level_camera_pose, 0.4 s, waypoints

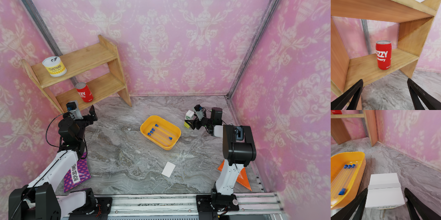R 155 773 577, -72 35 60, 64 0 77, 75. L -427 599 503, -19 4 98, 98 0 19, 92. Camera 870, 0 77 64, 100 0 0
R539693394428535560564500577075 L393650376481504598598500519092

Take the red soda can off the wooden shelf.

R546686386426534558562501579076
